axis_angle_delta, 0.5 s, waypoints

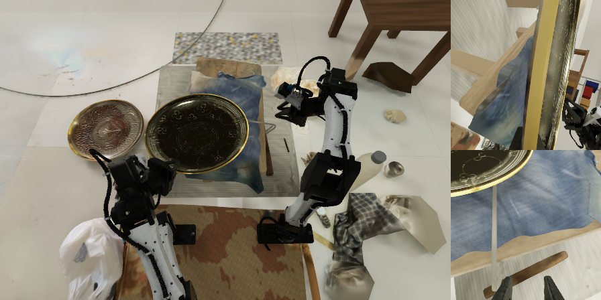R 357 -181 329, 33 69 -65, 93 -34 10, 28. L 166 155 328, 74 -44 -50, 48 -18 86, 6. Camera -148 18 1016, 46 -2 -89, -1 -100 1

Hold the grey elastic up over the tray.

right position: -1.8 3.0 -0.5; rotation: 0.52 0.41 0.75 8.4; gripper: 2.8
left position: -0.3 -0.9 3.5; rotation: 0.01 -0.95 -0.32 7.4; gripper: 0.0
